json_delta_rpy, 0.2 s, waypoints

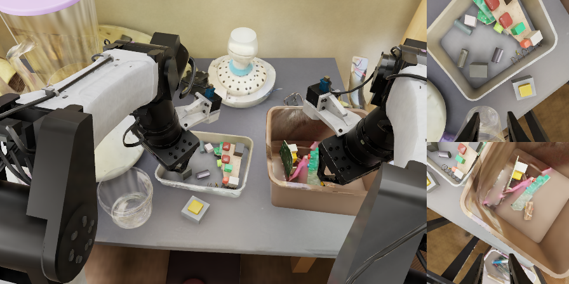R 281 -215 156, 22 20 -96, 45 -89 -8, 29. L 343 37 104, 10 -11 -99, -75 -66 0, 32. Camera -57 -20 665, 62 -2 -78, -3 -100 0

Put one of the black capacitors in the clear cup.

{"right": {"position": {"x": 4.0, "y": 17.3, "z": 15.9}, "rotation": {"roll": 2.5, "pitch": -11.6, "yaw": 0.2}}, "left": {"position": {"x": 18.4, "y": -22.6, "z": -22.1}, "rotation": {"roll": 5.5, "pitch": 4.5, "yaw": -3.3}, "grip": 0.30}}
